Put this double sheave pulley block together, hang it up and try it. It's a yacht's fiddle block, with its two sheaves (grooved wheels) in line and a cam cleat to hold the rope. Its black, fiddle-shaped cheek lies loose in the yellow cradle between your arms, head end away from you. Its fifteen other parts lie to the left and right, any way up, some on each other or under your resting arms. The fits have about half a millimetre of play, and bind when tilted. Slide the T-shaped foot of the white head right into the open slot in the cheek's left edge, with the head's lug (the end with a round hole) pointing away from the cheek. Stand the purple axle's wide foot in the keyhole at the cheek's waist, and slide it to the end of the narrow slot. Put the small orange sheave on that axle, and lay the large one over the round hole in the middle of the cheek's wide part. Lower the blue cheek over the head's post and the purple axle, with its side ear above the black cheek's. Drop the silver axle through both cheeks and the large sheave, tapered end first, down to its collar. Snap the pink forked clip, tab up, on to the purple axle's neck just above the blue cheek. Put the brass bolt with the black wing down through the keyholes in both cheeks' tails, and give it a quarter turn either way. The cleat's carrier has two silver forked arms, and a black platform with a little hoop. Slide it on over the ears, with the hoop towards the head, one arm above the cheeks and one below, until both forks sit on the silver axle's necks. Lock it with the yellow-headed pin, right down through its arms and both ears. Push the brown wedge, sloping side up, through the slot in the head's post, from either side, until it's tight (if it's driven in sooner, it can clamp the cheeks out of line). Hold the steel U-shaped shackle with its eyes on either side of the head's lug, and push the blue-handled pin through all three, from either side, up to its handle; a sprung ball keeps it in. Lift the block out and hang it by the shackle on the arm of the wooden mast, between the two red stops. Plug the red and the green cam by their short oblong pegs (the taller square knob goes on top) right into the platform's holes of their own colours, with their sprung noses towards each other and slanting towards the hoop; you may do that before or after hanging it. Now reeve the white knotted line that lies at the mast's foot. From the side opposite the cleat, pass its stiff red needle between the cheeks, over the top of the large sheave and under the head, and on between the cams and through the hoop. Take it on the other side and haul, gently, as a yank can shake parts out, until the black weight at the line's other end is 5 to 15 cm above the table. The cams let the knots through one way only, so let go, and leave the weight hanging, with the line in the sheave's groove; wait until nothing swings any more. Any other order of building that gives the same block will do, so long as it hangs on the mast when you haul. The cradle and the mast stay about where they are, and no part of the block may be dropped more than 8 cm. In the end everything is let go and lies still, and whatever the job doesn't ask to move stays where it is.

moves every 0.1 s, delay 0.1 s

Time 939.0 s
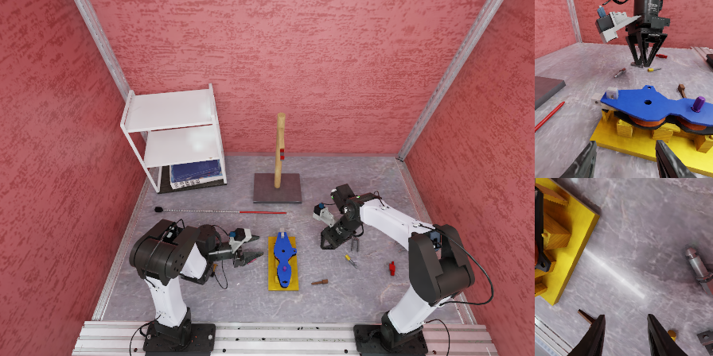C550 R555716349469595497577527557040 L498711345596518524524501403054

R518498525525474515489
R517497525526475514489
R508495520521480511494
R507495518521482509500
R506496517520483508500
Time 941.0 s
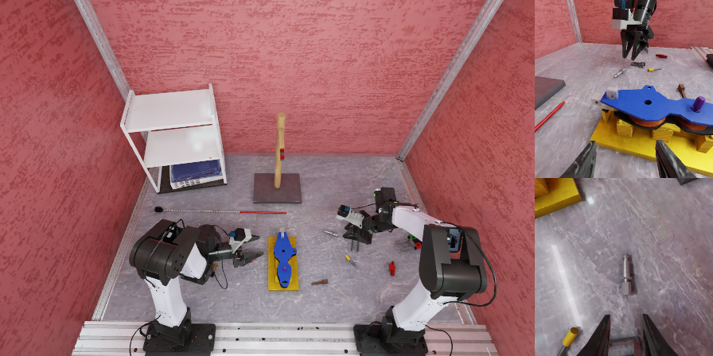C550 R573719362448583521538501592030 L498711345596518524524501403054

R498499501501499502500
R499499502
hold
hold
hold
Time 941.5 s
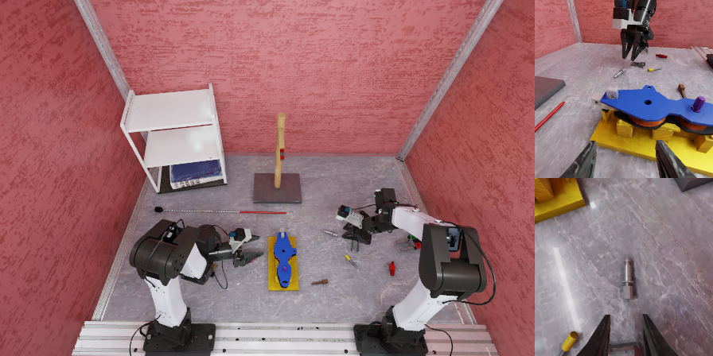C550 R573719362446582521537501593030 L498711345596518524524501403054

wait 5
R496506503
R491511504
R491513504501500500500
R491513503
R492514501
R494513498
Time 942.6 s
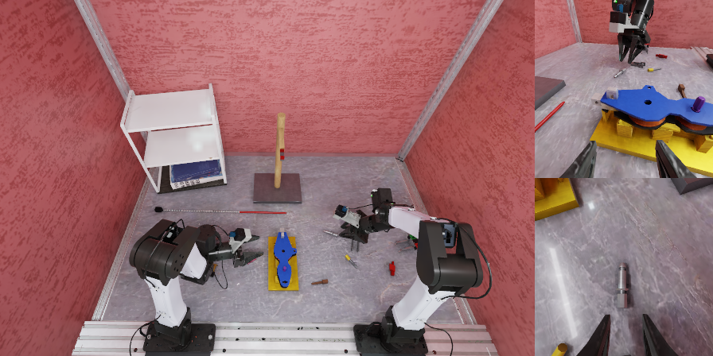C550 R571722365446581523537498593030 L498711345596518524524501403054

R494513497
R494512497
R494512497
R494513496
R494514496
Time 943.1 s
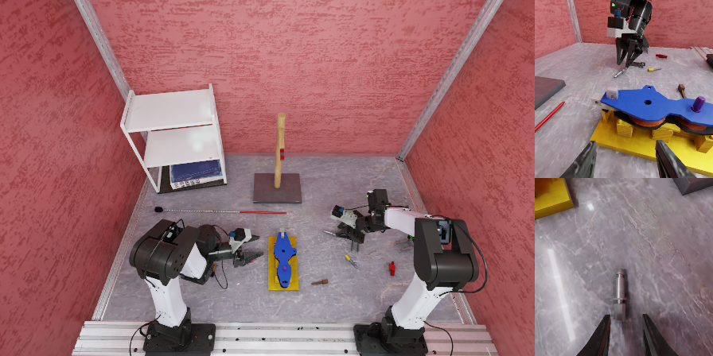C550 R569724365445581523537498593030 L498711345596518524524501403054

R495514496
R496512495
R498509495
R499507494
R500507494498501498500
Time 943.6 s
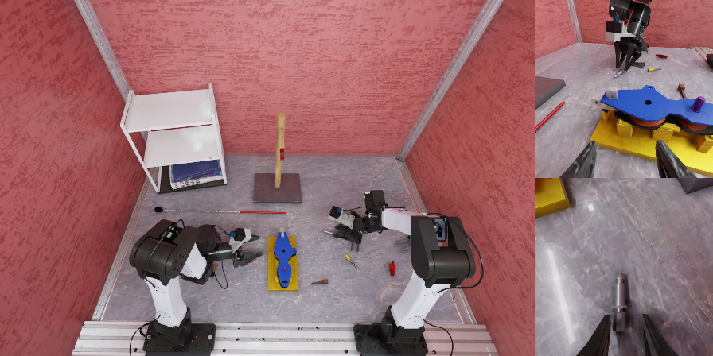C550 R567726366445580523537498593030 L498711345596518524524501403054

R500507493497501498500
R500507493497501498500
R500506494
R500504496
R501502499
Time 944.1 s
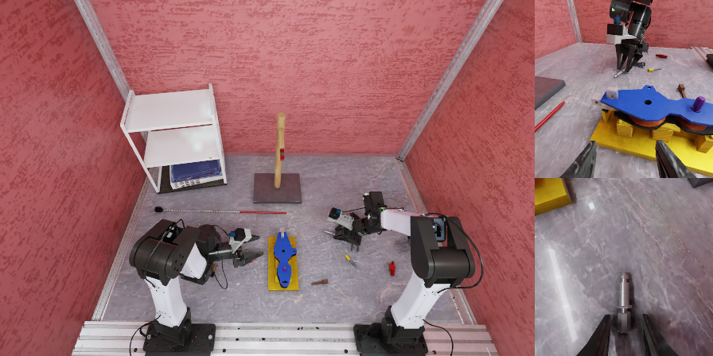C550 R567728364446582522537500593030 L498711345596518524524501403054

hold
R500500500500500500476
R500500500500500500476
R500500500500500501489
R500500500500499501495
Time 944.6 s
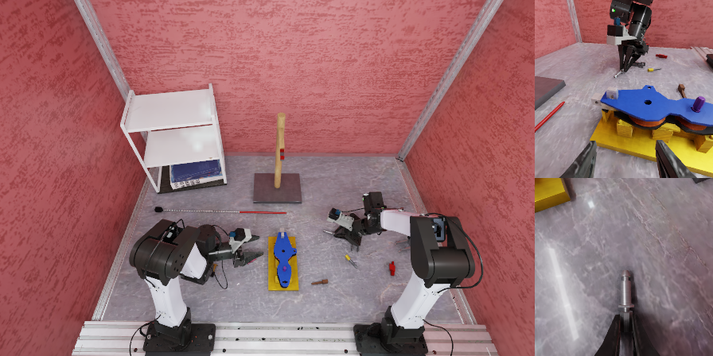C550 R567728364447582522538500593011 L498711345596518524524501403054

R500500500500499501495
hold
hold
hold
hold
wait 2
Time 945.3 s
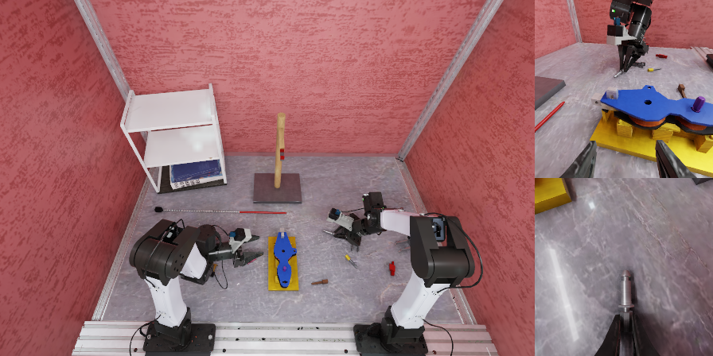C550 R567728364446581521537500593011 L498711345596518524524501403054

hold
hold
hold
R501485502501501499490
R502471502
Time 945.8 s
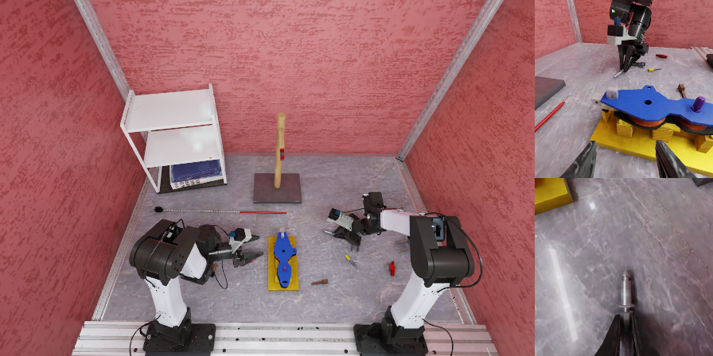C550 R567728364446581521537500593011 L498711345596518524524501403054

R497461500496505502490
R491453499494509504490
R486461495488514506490
R482472489483517507490
R479480487480518508490
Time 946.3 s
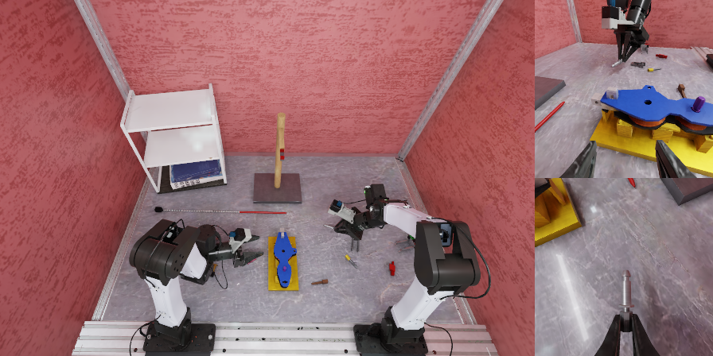C550 R565718365445581519543508590011 L498711345596518524524501403054

R479481488480519509490
R479479492481520509490
R479477493481520509490
R479476494481520509490
R479476493480520508490
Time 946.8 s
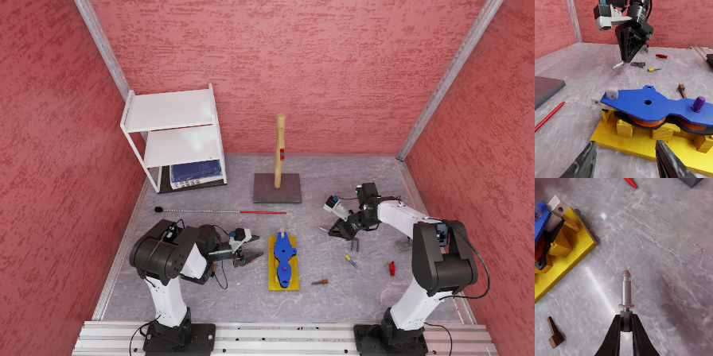C550 R558716360442581509560536571011 L498711345596518524524501403054

R478477493480520507490
R478478492479520507490
R478479492479520506490
R479479492478520506490
R479480493478519505490
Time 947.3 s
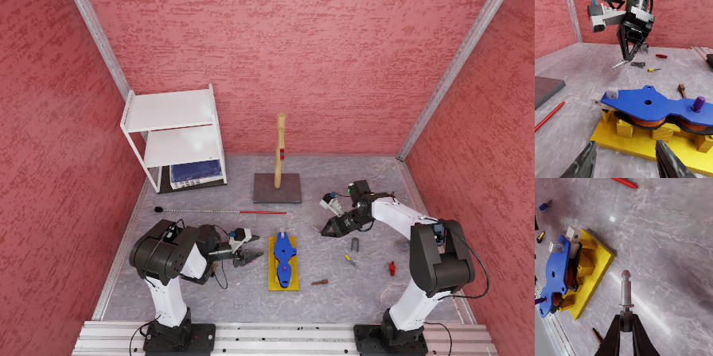C550 R551712357438579502570553548011 L498711345596518524524501403054

R479480493478519505490
R479482492477519504490
R479484491476519503490
R479485491476518502490
R480485491476518502490
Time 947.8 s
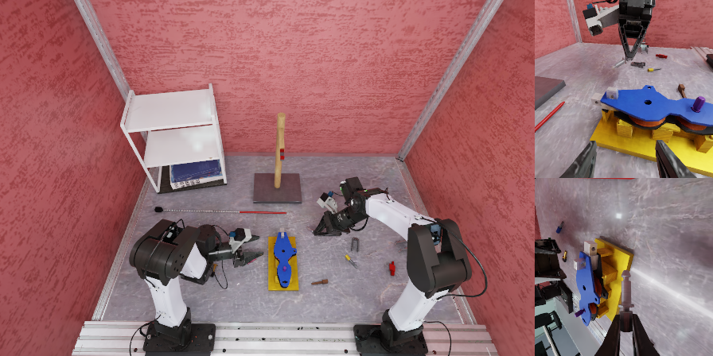C550 R544708354435576495575564516011 L498711345596518524524501403054

R480485491476518501490
R480485491475518500490
R480484491475518500490
R480484491475518499490
R481485490475518498490
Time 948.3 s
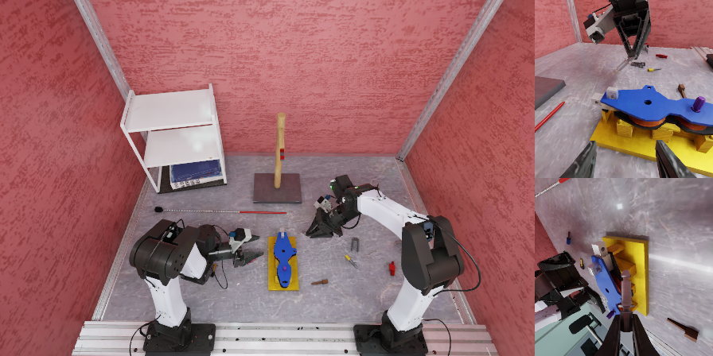C550 R537704351434574486575564483011 L498711345596518524524501403054

R480485490475517498490
R481485490475517497490
R481485490475517497490
R481485490475517496490
R481485490475517495490
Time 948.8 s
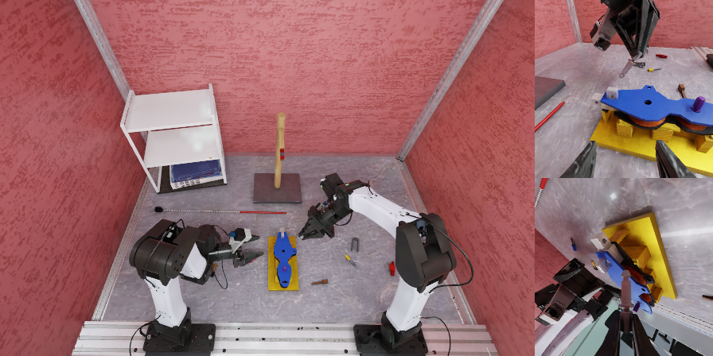C550 R529701348433570477570550449011 L498711345596518524524501403054

R481485490475516495490
R482485489475516494490
R482485489475516493490
R482485489474516493490
R483486489475515493490
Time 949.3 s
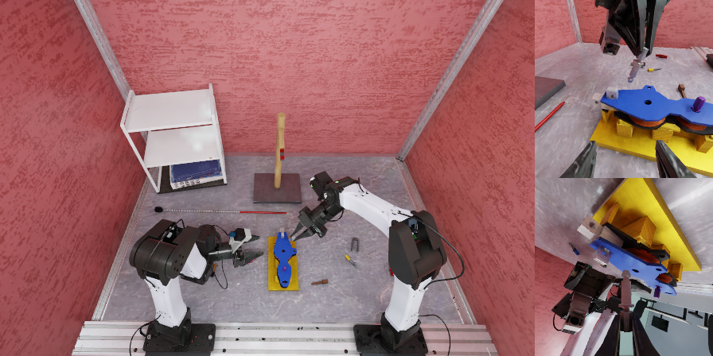C550 R522698346433568470563531429011 L498711345596518524524501403054

R485487489476515492490
R487490490479513492490
R488493491481511493490
R492498493486508495490
R496502494491506497490
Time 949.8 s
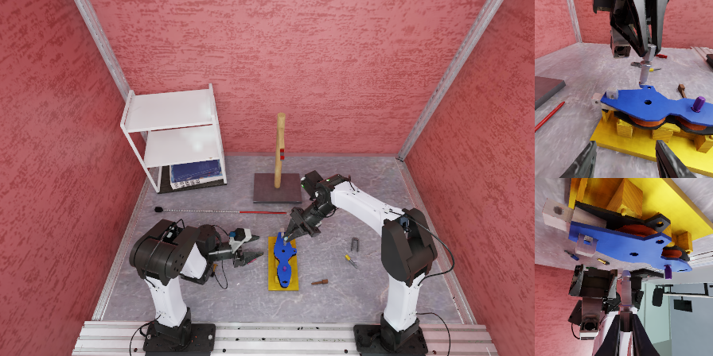C550 R517696343433565463552505415011 L498711345596518524524501403054

R498503496494504498490
R498505496496503499490
R498507496497502499490
R498509496
R498507496
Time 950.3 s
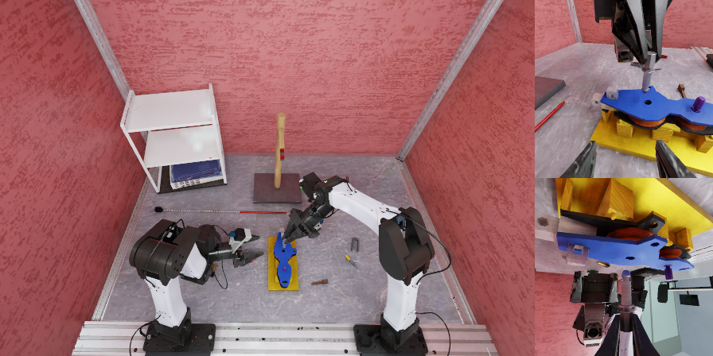C550 R516698343433564463550501413011 L498711345596518524524501403054

R498504496
R499502496
R499501496
R499500496
R499500496
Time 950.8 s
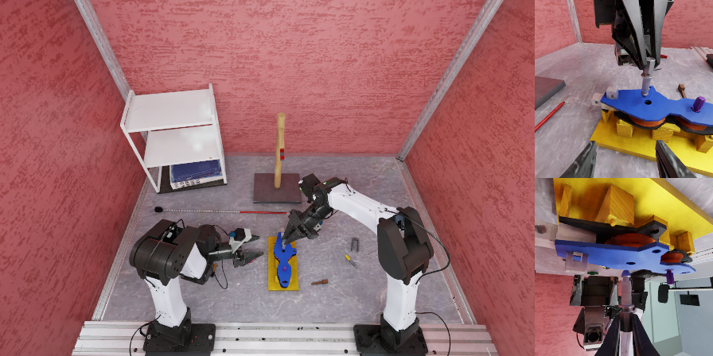C550 R516699343433564463550501413011 L498711345596518524524501403054

R499500497
R500499498
R500498499
R500497500
R500497500
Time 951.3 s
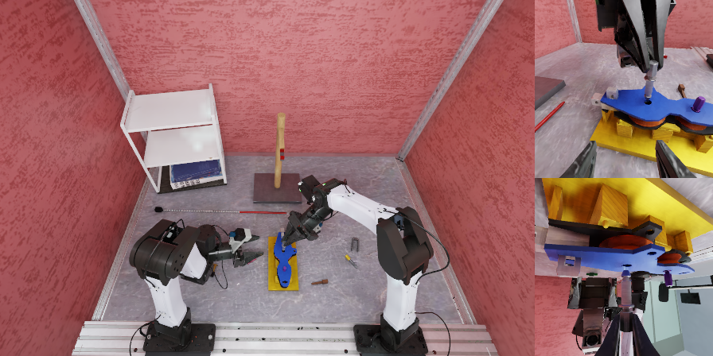C550 R516700342433564462549499413011 L498711345596518524524501403054

R500497500
R500497500
R500498500
R500498500
R500498500
R500498500
R500500499
R501502499502500500490
R501502499
hold
R500500501
R500501500
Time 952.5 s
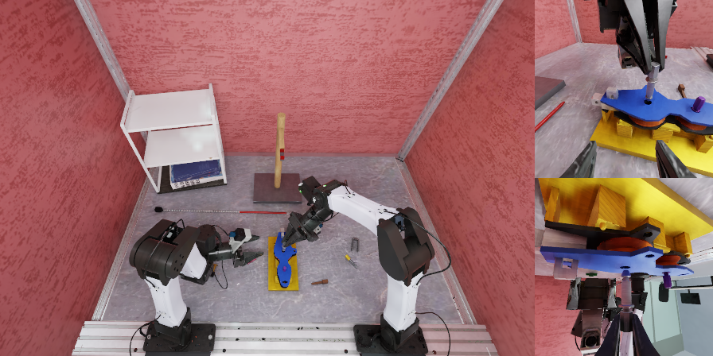C550 R516701342433564462549500413011 L498711345596518524524501403054

R500502500
R500503500
R501505501
R501507501
R502507501
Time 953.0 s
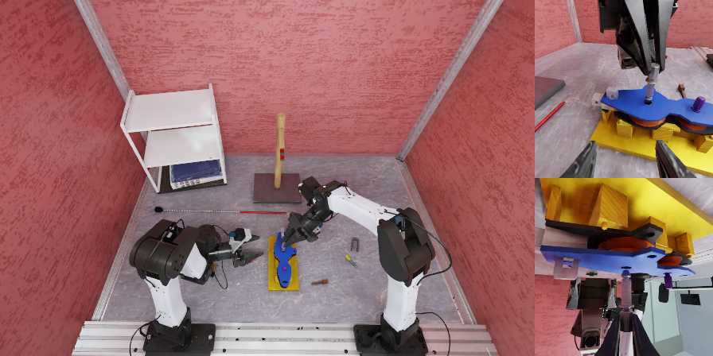C550 R516701341433564463549501413011 L498711345596518524524501403054

R502508501501500498490
R501507501
R501506501
R501505501
R502505501
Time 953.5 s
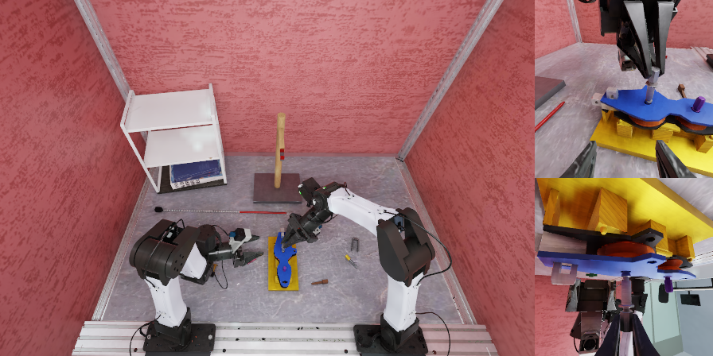C550 R516702341433564463549501413011 L498711345596518524524501403054

R502505501
R502504501
R502503501
R501502501
R501502500
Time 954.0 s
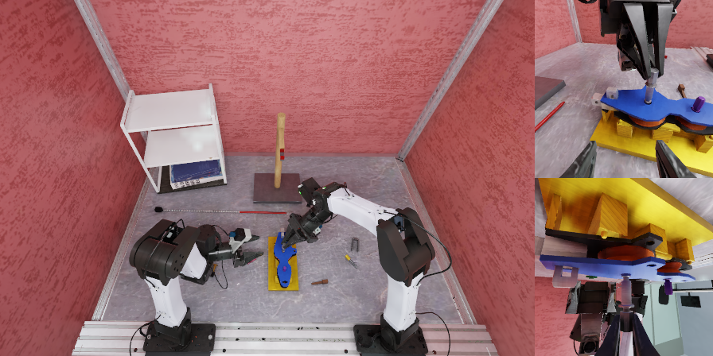C550 R516703341434565463549501413011 L498711345596518524524501403054

R501502500
R501502500
R501502500
R501502500
R501502500
R501502500
R501502500
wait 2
R501504500
R501507500499500498490
R501509500
R501511500498501497490
R501511500498501497490
R501509500
R501507500
R500505500
R500505500
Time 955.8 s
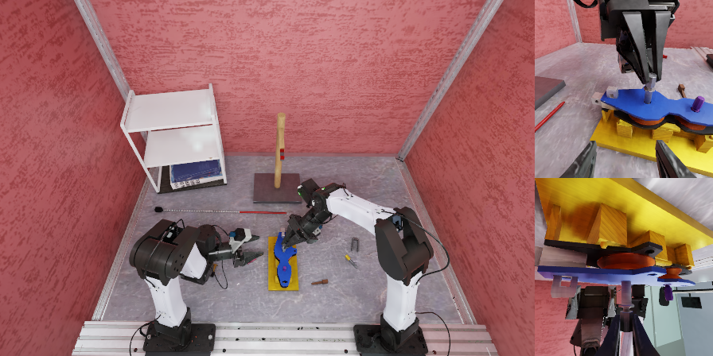C550 R516704342435566463549500413011 L498711345596518524524501403054

R500505500
R500504499
R500504499
R500504499
R500503499
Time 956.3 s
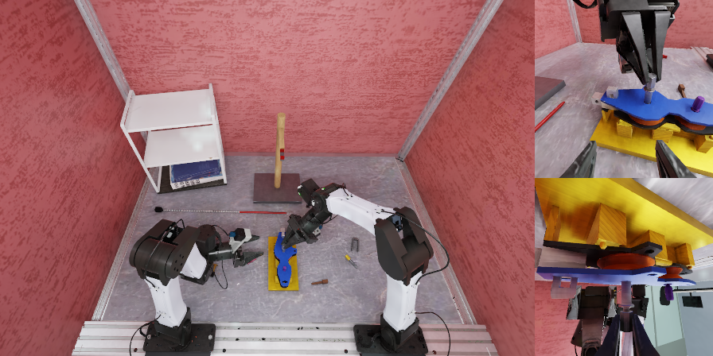C550 R516705342435566463549499413011 L498711345596518524524501403054

hold
R501495499
R501495499
R502498501500501502490
R502501502500502503490
R502504502499502504490
R501506501499502504490
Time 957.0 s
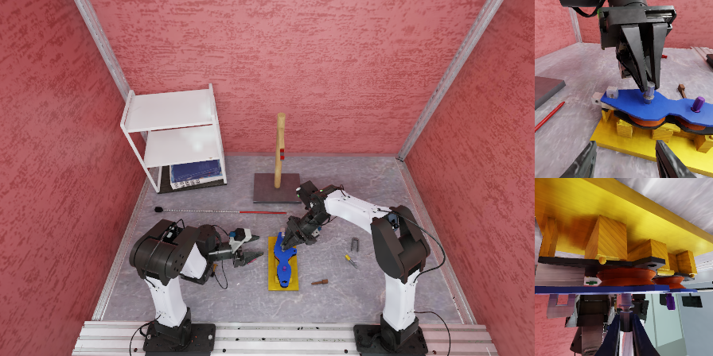C550 R516708342434566463549499413011 L498711345596518524524501403054

R501502501498502503490
R501502501498501502490
R501503500
R502505500499501500490
R502507500
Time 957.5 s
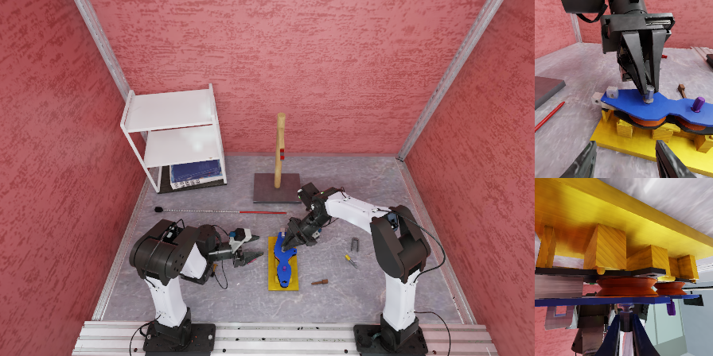C550 R516709342433564463548499412011 L498711345596518524524501403054

R503509500499501498490
R504508500
R504507500
R503506500
R503506500
R503506500
R503506500
R503506500
R503506500
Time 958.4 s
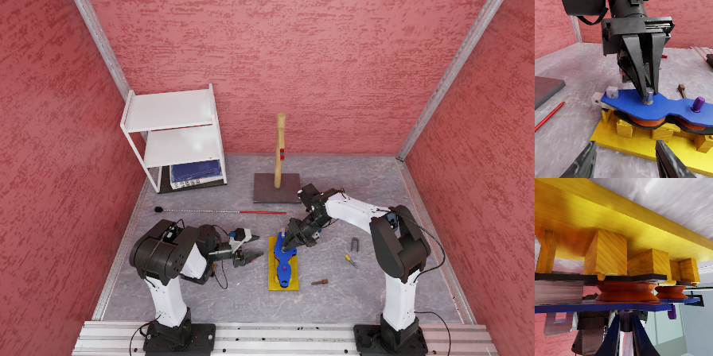C550 R516710342432564463547500412011 L498711345596518524524501403054

R503506500
R503506500
R503506499
R502506499
R502506499
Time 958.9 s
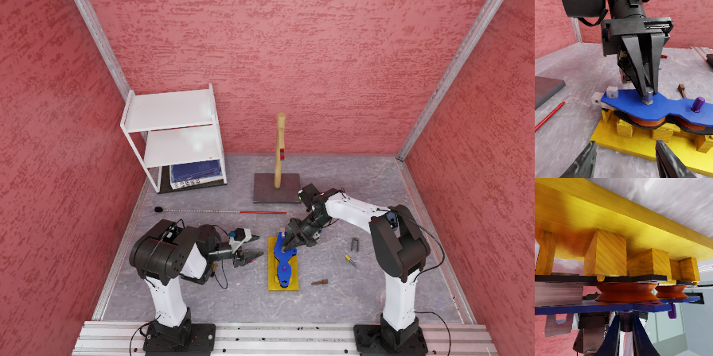C550 R516710342432563463547499412011 L498711345596518524524501403054

R502506500
R501502500500500499490 L500501499495496504500
R500499500500500500490 L499503497489493508500
L497504497485490512500
L496509495482489515500
R500499500500500500514 L494518495478488518500
R500499500500500500508 L492522496477488520500
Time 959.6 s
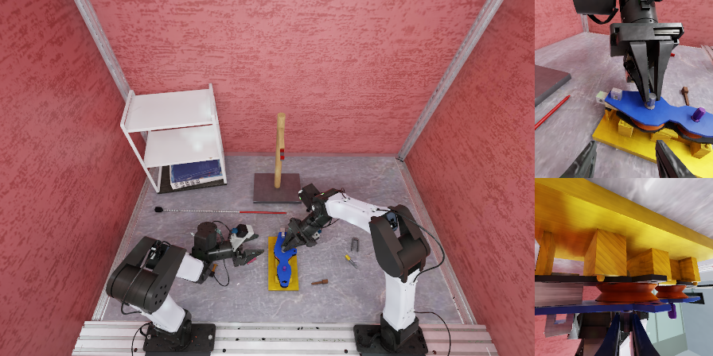C550 R516710342432563463547499412012 L497708345591528530532495406054

R504496502500500500506 L491521497479489522500
R504485504501499503500 L490521495480490523500
R509480507501499503500 L490520493481491525500
R512475510502499503500 L489519492482492526500
R513472511508496506500 L488516492483494526500
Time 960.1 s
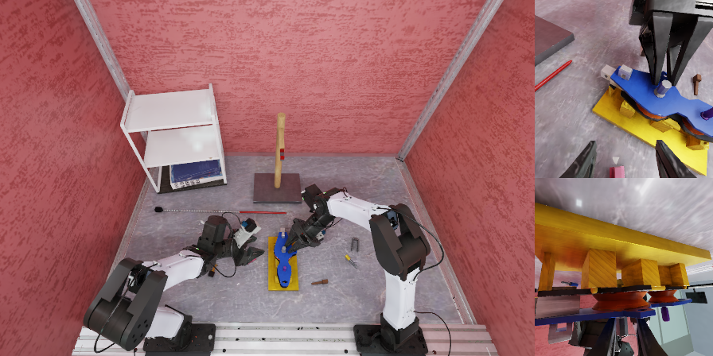C550 R521712342435566462545494411019 L497711345578555531545484412054

R513468510513493510500 L486515492484495527500
R510471506520489514500 L486514491486496527486
R506471503525486517500 L486514489486498528486
R504472500529485519500 L485517488487499529478
R502473502532484520500 L484516488487500530485
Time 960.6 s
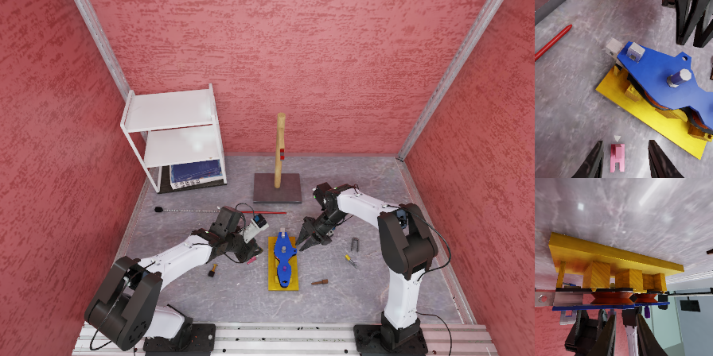C550 R530711343437568464551501414019 L495712345557578524554486417037

R501475506535484520500 L483514489489501530492
R501476508536484519500 L483512489490502530500
R500476509537483519500 L483510489491503530500
R500476509537483518500 L482509489492504530500
R501477510538483517500 L483507490494504523500
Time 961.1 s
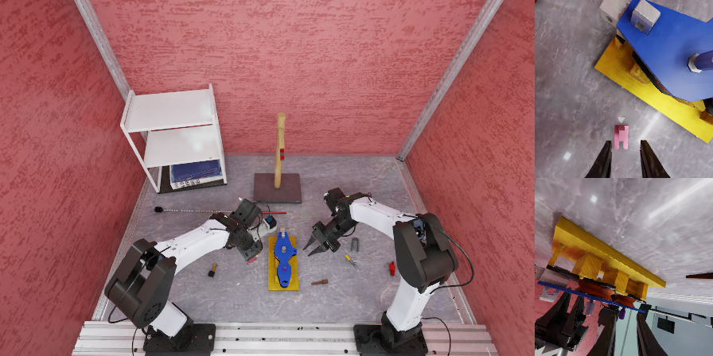C550 R536711339435571473563531429019 L493715343527595514554497416026

R501477510538483517500 L484506491495502515500
R501476511539483516500 L486504492496501510500
R500476511539483516500 L491502494497501507500
R500477511539483515500 L494501496498501505500
R501477511539483514500 L496501497499501504500
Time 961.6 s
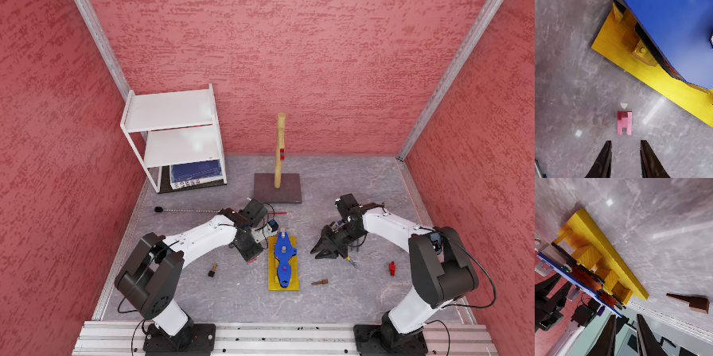C550 R542712337433573484570554453019 L490717342516598510554500416026

R501477512540482512500 L498501497499501503500
R501476512540482512500 L499501498
R501476512541482511500
R502477512541482510500
R502477512541482509500
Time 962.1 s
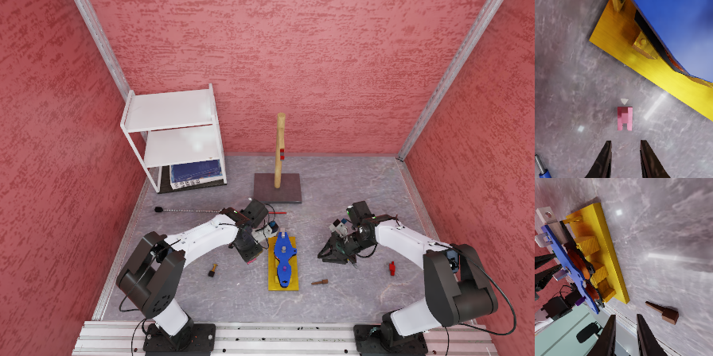C550 R548713334433574495573566483019 L489717341514599509553501415026

R502476513541482508500
R502477513541482507500
R502477513541482506500
R502477513542482504500
R503476513542483503500
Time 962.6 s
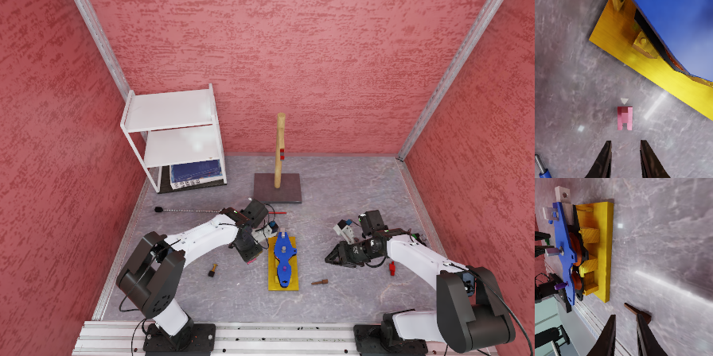C550 R554714333433574508574565516019 L489717341514599509553501415026

R503476513542483502500
R504476513541483502500
R504476513541483500500
R504476513541483499500
R504476513541482497487
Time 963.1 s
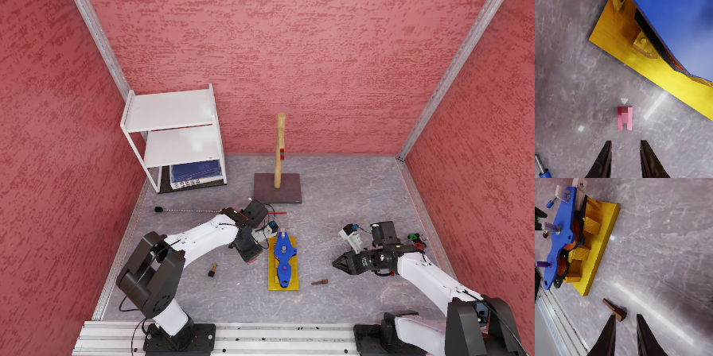C550 R560715331436573523574550545019 L489717341514599509553501415026

R504476513541483496487
R504477512539484496494
R502476512536485496500
R501475513533486496500
R499475514531486496500
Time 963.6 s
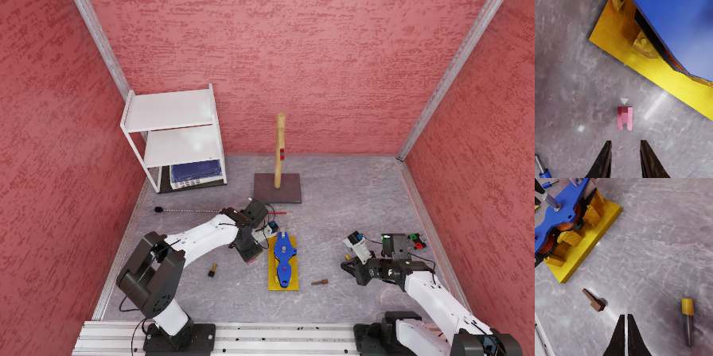C550 R565716330440572536571527565002 L489717341514599509553501415026

R500476513530487497500
R500476512529488497500
R498476512527489497500
R495475513524490499500
R493475514520491501500
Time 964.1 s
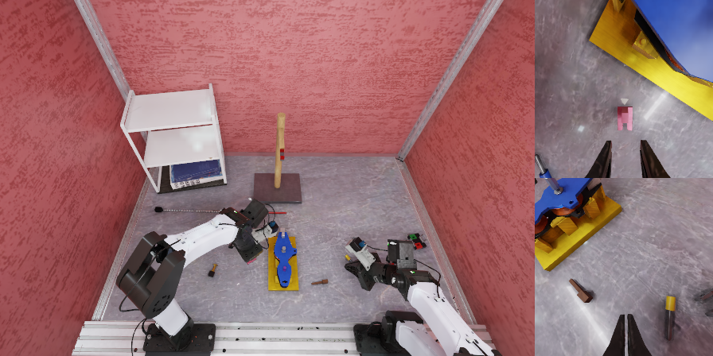C550 R568716329443570543568510573002 L489717341514599509553501415026

R492475514517493503500
R492474514516493503500
R491474513515493504500
R491475513515494504500
R491476512513494504500
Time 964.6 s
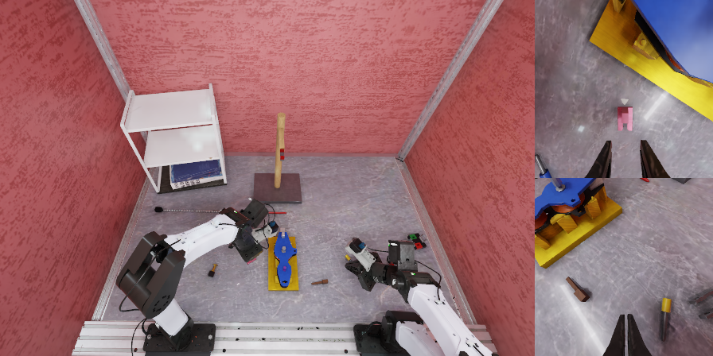C550 R568715330443569545566505575002 L489717341514599509553501415026

R492479510511495504500
R494485506507496504500
R496489504504498503500
R497493503
R499497502
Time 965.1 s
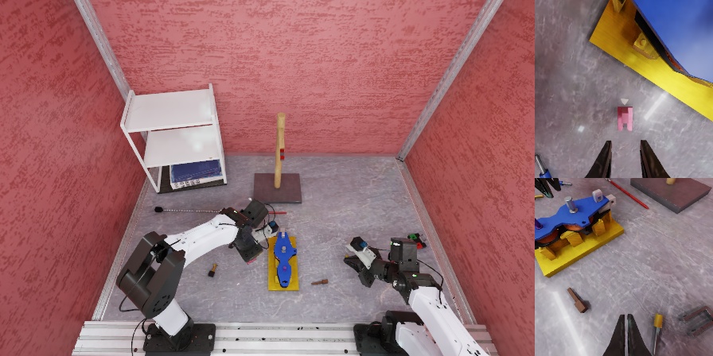C550 R566710332439562549563500578002 L489717341514599509553501415026

hold
hold
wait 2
L501509500
L502516501
L501518500
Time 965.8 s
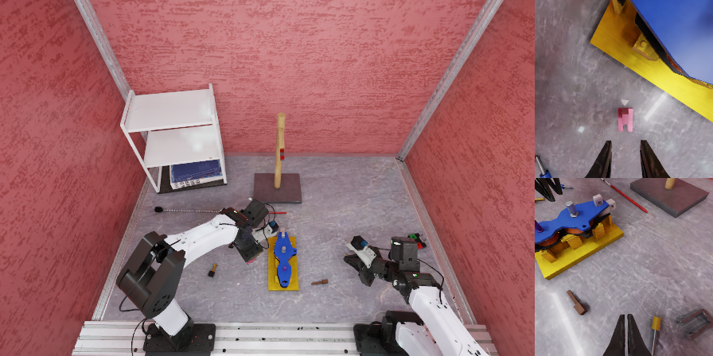C550 R566709333439561550563499578002 L490717342515598511553501415026

L499521498498501501495
L498520497498501501495
L498516497
L498516496
L498515496
